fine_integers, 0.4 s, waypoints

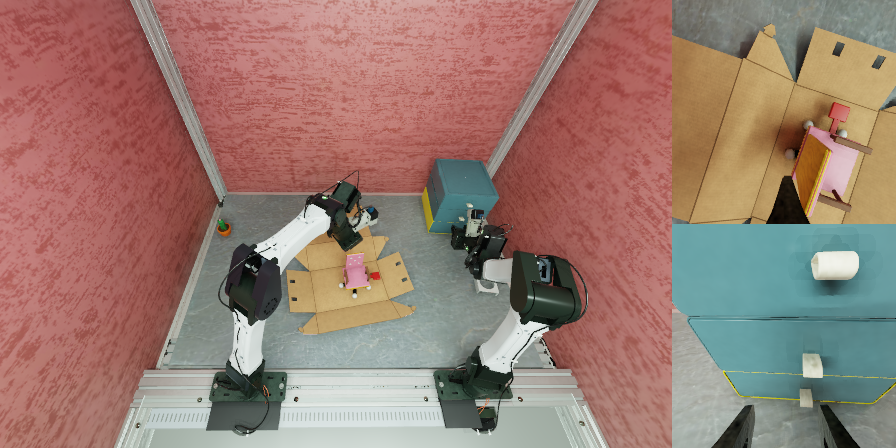R 476 -379 111, 94 1 -35, 1 -100 -3, 41. L 371 16 169, 21 -38 -90, -88 -48 0, 0. Camera -130 85 869, 64 -2 -77, -1 -100 2
47578,-37929,11081,-25611,153,-17781,4140,37073,1589,16910,24663,-14574,5559,0

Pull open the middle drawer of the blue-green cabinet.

47999,-39527,12604,-25617,929,-18801,4136,36986,1647,16909,24741,-14507,5489,0
